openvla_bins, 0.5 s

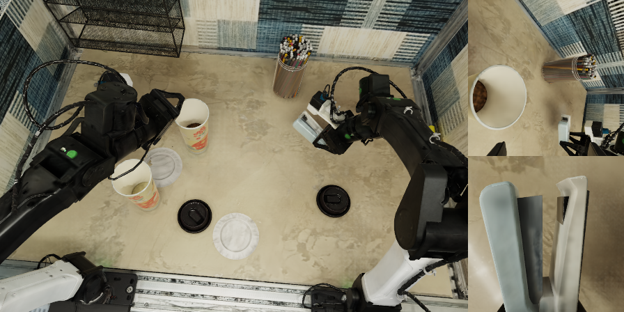R 231 -46 844, -42 15 90, 67 -62 42, 40. L -129 -99 661, 42 -47 78, 58 -52 -62, 60. Camera 834, 1 -43 -90

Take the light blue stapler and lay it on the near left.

82 139 115 137 107 131 67 163 163 132 145 120 151 164
